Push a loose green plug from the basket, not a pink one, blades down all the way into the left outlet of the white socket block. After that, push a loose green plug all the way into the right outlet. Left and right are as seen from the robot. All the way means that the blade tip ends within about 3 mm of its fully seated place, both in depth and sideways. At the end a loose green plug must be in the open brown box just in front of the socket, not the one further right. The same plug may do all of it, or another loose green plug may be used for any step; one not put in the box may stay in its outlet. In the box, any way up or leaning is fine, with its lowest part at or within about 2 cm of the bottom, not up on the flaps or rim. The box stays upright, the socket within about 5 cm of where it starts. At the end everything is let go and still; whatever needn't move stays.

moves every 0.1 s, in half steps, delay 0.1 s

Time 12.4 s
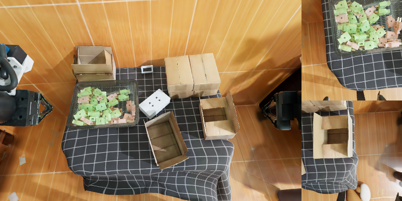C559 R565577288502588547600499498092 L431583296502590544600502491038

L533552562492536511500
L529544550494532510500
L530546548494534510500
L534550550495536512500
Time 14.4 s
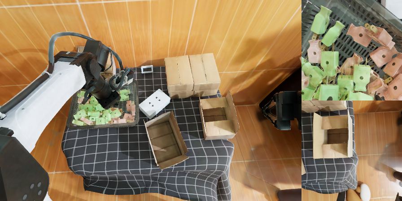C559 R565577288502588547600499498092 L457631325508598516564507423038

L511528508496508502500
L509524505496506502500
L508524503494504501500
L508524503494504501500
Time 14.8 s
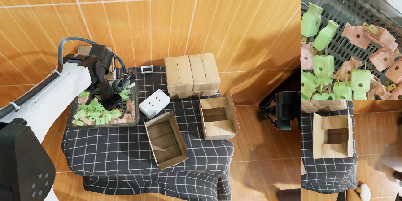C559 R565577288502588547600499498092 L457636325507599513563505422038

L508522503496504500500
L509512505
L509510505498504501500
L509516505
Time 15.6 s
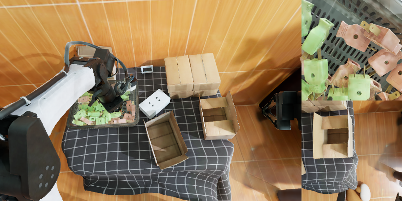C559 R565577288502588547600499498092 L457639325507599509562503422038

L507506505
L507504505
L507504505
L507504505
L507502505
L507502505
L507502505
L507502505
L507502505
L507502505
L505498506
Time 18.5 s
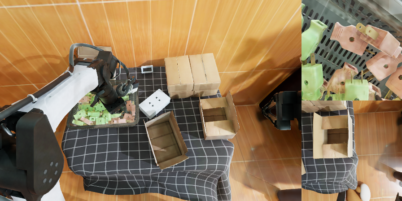C559 R565577288502588547600499498092 L458643324506600506561501421038

L500516500496498500500
L501512502
L501510502497500499500
L501512502
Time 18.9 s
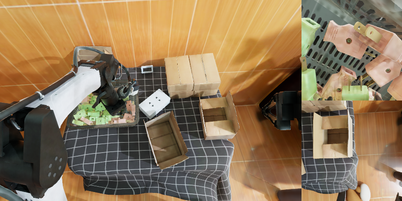C559 R565577288502588547600499498092 L458646324506600503561499421038

L501510502497498499500
L501508502
L501506502
L501504502
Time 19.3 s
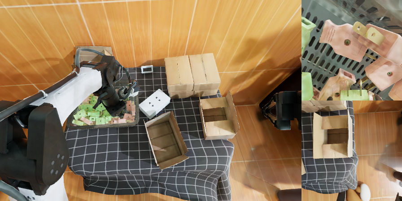C559 R565577288502588547600499498092 L458647323505600502561498421038

hold
hold
hold
hold
hold
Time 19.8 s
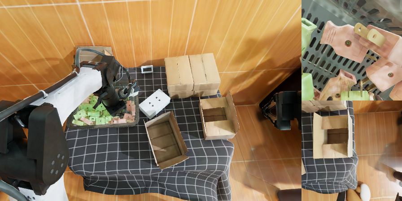C559 R565577288502588547600499498092 L458647324506600502561499421038

hold
hold
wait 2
L501500497497500499462
L499500498497500499462
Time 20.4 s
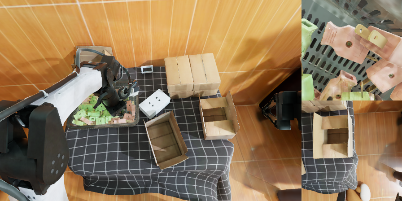C559 R565577288502588547600499498092 L458647324506600502561498421028

L500500500498500501473
L500500500498500501473
L500500500498500501473
L503496501
L506492504
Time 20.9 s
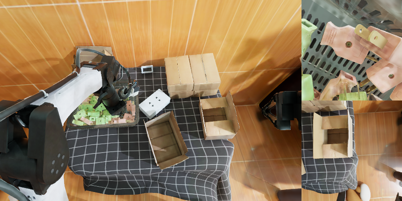C559 R565577288502588547600499498092 L458647324506600502561498421028

L512484507
L519476511
R487504504502500504460 L522460514
R472508507504500509460 L523448515504500498490
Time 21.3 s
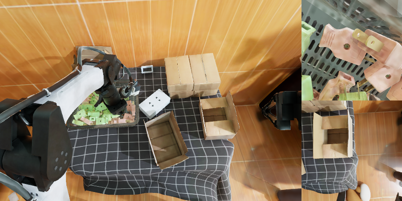C559 R565578288501588547600499499071 L460646324505600500561497421028

R445514516509502518466 L521440516505492497490
R427514518512504525483 L519440515506486495490
R399516521516506537492 L517444512505472491490
R382520523518508545500 L519448511503462487490
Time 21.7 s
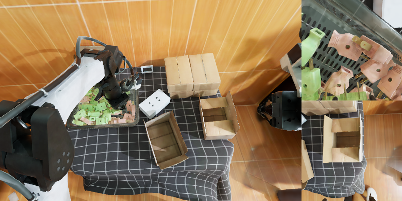C559 R555583293494586551600507501037 L462638326506600501566497425028

R368526523517510552500 L523452511502446481490
R366530522516510555500 L524456513502434477490
R365532520512512556500 L524460508501424475490
R367532519510512557500 L524454513500420473490
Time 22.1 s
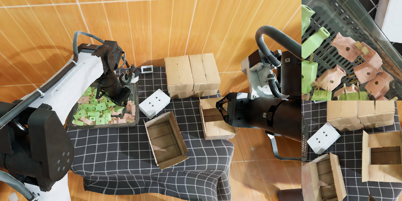C559 R530590300472573563595532504037 L466635327514599502586489450028

R371532519508512556500 L524450508499418471490
R376534519507512555500 L521444507498416470490
R387534520505512551500 L519440506496416469490
R398538524502512546500 L515438499493414468490
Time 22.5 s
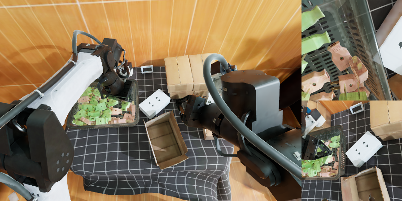C559 R509594304455557569583554509037 L470633329523597506596478483028

R417544530498514537500 L513442500490414467490
R431546532496512529500 L511442499486416467490
R449540536497512521500 L510442497482416464490
R460536537497510517500 L511440499482418464490
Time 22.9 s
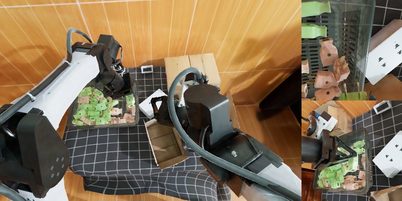C559 R496601310448547571573568508037 L473629331533594510591466524028

R468532538499508512500 L510438497481418462490
R470530539500506509500 L512436496480420463490
R474528537499504507500 L508438494477422462490
R475524535499502507500 L508440494477426462490
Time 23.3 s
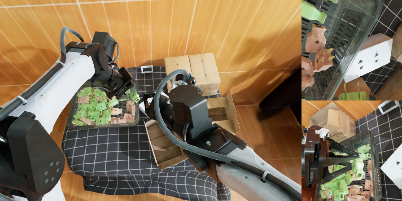C559 R491608316448545572570571506037 L476624332542589515568457560028

R476512532501502506500 L505444493479436466490
R477498529504502507500 L504446494481444471490
R480484523506502508500 L499452494487460478490
R481474520508500507500 L496458493494470483490
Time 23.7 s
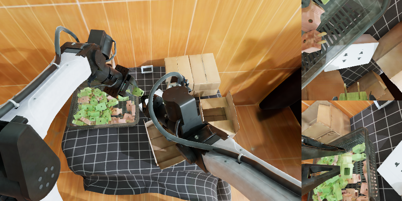C559 R489614319448547572570571504037 L478621333549585518542459581028

R484468517508500507500 L494462492499482489490
R486468516507500505500 L491464491501488493490
R487466515508500507500 L489464492504492496490
R487464515508500507500 L489464492507496496490
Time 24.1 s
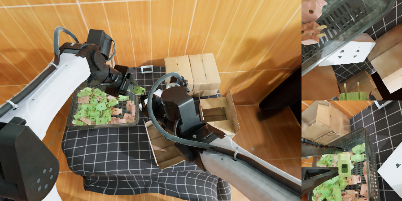C559 R488614320448546572570572504037 L478620333550584519535460585028

R487466513507500505500 L489466492507496496490
R487468513507500505500 L489466492507498496490
R487468513507500505500 L489466492507498496490
R487468513505500506500 L489466492507498496490
R488468512505500506500 L489466492507498496490
R488468512507500505500 L489466492507498496490
R488470512507500505500 L488466493508498498490
R488470512505500506500 L488468493508498498490
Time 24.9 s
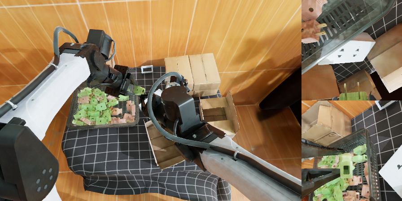C559 R488614320448546572569572504037 L478620333551584519535460585028

R488470512505500506500 L488468493508498498490
R488470512505500506500 L488466493508498498490
R488470512507500505500 L488466493508498498490
R488470512507500505500 L488466493508498498490
R489474510504500504500 L488466493508498498490
R491478509504500504500 L488466493508498498490
R491478509504500504500 L491470495506498499490
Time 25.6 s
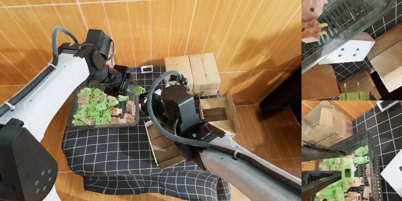C559 R488612320448545573569572505037 L477618333551584521534458584028

R492480506 L496484496
R490480507
R492480506 L499504498
R492480506 L499504498
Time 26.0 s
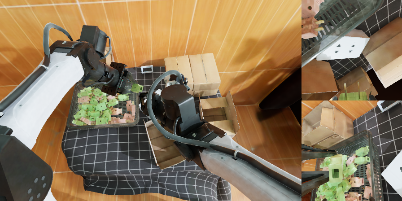C559 R488612320448545573569572505037 L477616332551583523534456583028

R492480506 L499504498
R492480506 L499504498
R488482512504496503500 L499502498
R487484518504492503500 L500500500500500500490
R484494526501486502500
R481502529501480502500
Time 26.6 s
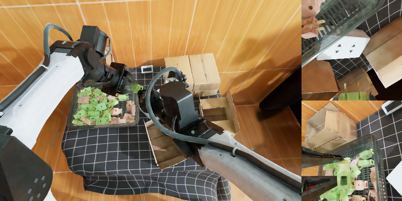C559 R485611323446543572567574507037 L477616332551583523534457584028

R484504530500482500500
R486506525502484499500
R485502519504488498500
R487504515504492498500
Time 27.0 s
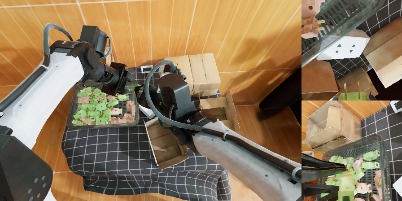C559 R483612327441544568566574510037 L477616332551583523534457584028

R490502516504494498500
R490500516
R490498516
R493498512
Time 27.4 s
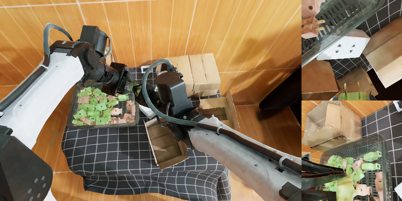C559 R481614329441544567567574510037 L477616332551583523534457584028

R492496511
R493496508
R495494507
R498494505
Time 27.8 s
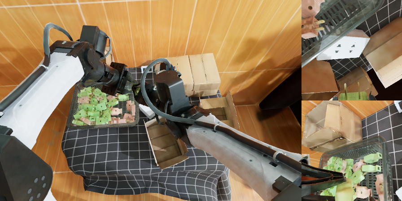C559 R481614330440544567567574511037 L477616332551583523534457584028

R498494505
R497494504
R497494504
R497494504
R497494504
R497494504
R497494504
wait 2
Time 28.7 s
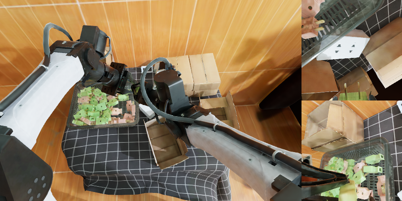C559 R480613330440543567567574513037 L477616332551583523534457584028

hold
hold
R503500501500500500463
R503500501500500500463
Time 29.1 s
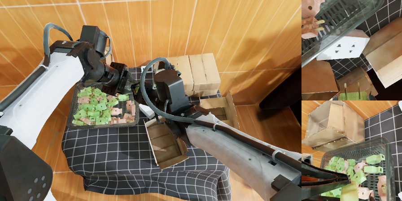C559 R480614330439543567567573513016 L477616332551583523533456584028

R501500502501500502486
R503500501501500502486
R502500499500500500486
L502500499500500500518
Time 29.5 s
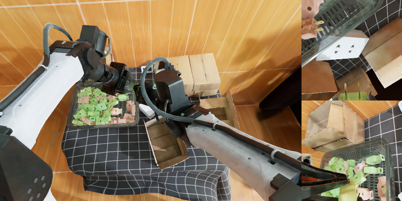C559 R480613331439543567567573513015 L477615333551583523533456583028

L502500499500500500518
L502500499500500500515
hold
hold
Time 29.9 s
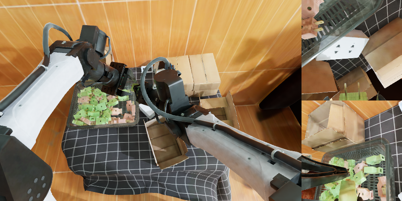C559 R480613330439543567567573513015 L477615333551583523533456584044

hold
L493498499
L487496500
L467490501
L450484502501502502500
R502502499498498496490 L433472504505506502500
R504504500498496492490 L426462508511510504500
R508502503501490484490 L433454500516514505500
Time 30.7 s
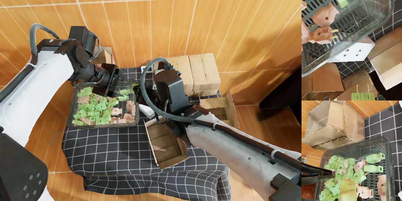C559 R480615330439546565568572512015 L466614331550584521532460586044

R505496506504486480490 L445450487518518509500
R504496507505478473490 L469442464521524510500
R501500506505474469490 L485428452525526514500
R499502507506478477490 L494442461521522512500
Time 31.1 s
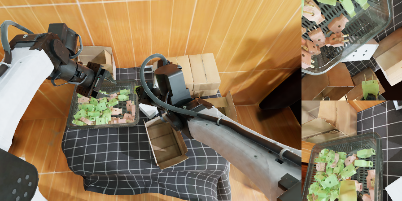C559 R482615330441555559576563517015 L460607326549585522541456580044

R499508507506478477490 L499458449516520514500
R502516504502476472490 L506476439509520518500
R501514506503478474490 L507484441506518517500
R502510508506476472490 L511474445511520517500
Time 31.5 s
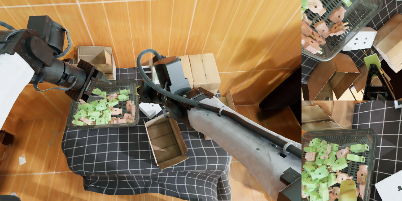C559 R483616330443564552582551527015 L460598316546585526550451572044

R504512507504474467490 L511474445509520518500
R504514509504470462490 L509484455505516515500
R506514513506468462490 L506492468504514513500
R509514513507468461490 L500504482501508511500
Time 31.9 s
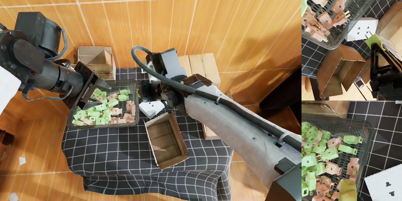C559 R484618330448575542584537539015 L462593310543586527556451566044

R512516514507468461490 L499512489497506508500
R512518514508470458490 L501514493496506506500
R512520516507470456490 L502512495498506505500
R513522513507470456490 L502512495498506505500
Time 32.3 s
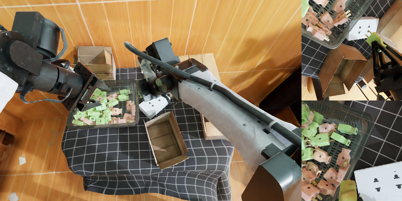C559 R486619330457583534583522551015 L462593310543586527557451566044

R512524514506470457490 L502510495498504505500
R512528510505472460490 L502508495498504505500
R511532508504474462490 L502508495498504505500
R511540504500478469490 L502508495498504505500
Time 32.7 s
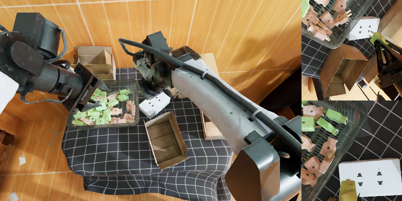C559 R489622332470591529577505563015 L462593309543586527557451566044

R511540504498484474490 L502508495498504505500
R508536503497490479490 L502508495498504505500
R507532501497494486490 L500508496498504505500
R504528500499496489490 L499506498
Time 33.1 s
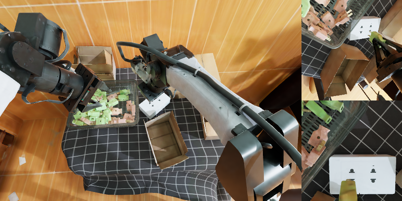C559 R490626332475593526574501567015 L462594309542587526559452565044

R504528498497498490490 L500504500
R505530497496500491490
R504536496494500492490
R506538495493500490490
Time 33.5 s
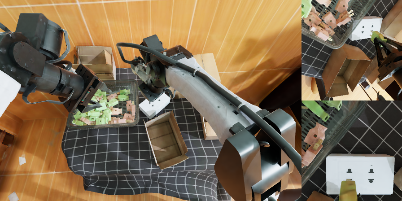C559 R491627332477594526573499568015 L462594309541587526560453565044

R505536493494500492490
R504534494494500492490
R504530494495500494490
R504530494495502494490
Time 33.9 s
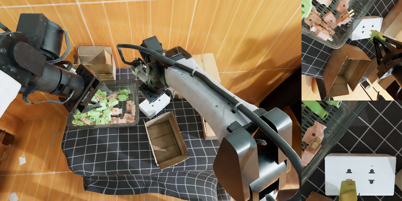C559 R491628332477594525573499568015 L462594309541588525560453565044

R503528492495502494490
R503528492495500494490
R503528492495502494490
R503528492495502494490
R503528492495502494490
R503528492495502494490
R504528494495502494490
R504528494495502494490
R504522494496500496490
R501516493
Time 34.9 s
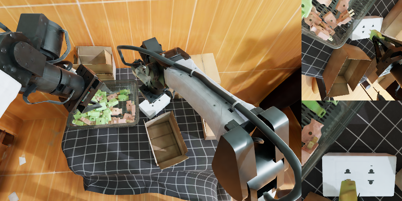C559 R492630332479595525573498568015 L462594309541588525560453565044

R501514493
R501514493
R501514493
R501512493
R500512496
R500510496
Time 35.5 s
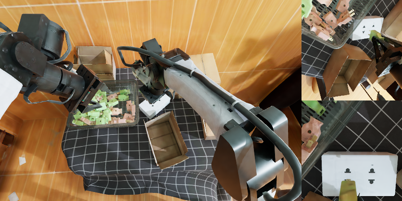C559 R492631332479595524573498568015 L462594309541588525560453565044

R500510496
R500510496
R500510496
R500510496
R500510496
R500510496
R500510496
R497514495
R496516496496498497490
R494522496
R494524496495498498490
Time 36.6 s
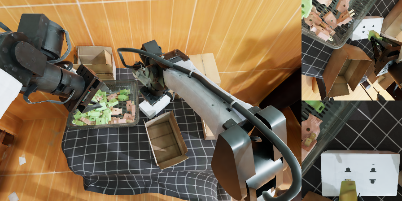C559 R492633331480595522573499568015 L462594309541588525560453565044

R496526497495498498490
R496526497495500498490
R496524497495500498490
R498524496495500498490
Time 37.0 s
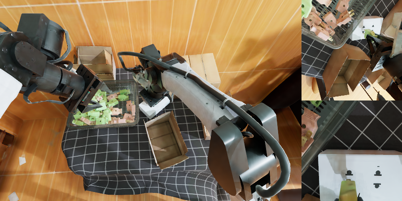C559 R492637331482596520573500568015 L462594309541588525560453565044

R496524497495498498490
R498532496492498497490
R496536497492498497490
R496540500494500496490
R496544502494500496490
R495548503494500496490
R495554503492498497490
R495560503491498495490
R496560500491498495490
R498564496488500495490
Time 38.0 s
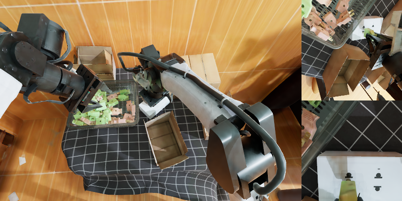C559 R492637332481596520573500568015 L462594309541588525560453565044

R499570494488500495490
R499570494488500495490
R499570494488498495490
R503550487488498495490
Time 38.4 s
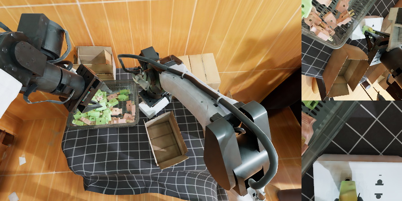C559 R491641332482596519573500568015 L462594309541588525560453565044

R501538488491498495490
R501540488491500495490
R503540487489500496490
R503540487489500496490
R501540488491498495490
R501522493494500496490
R500506496497500499490
R498480501504500503490
R497456504509500505490
R498438505512500507490
R496422506515500508490
R502412508518500509490
R506408513518500509490
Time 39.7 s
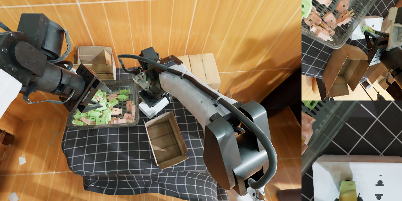C559 R491637333481596522573499568015 L462594309541588525560453565044

R515418517515502508490
R521432521510502506490
R531440527507502505490
R533440535510502506490
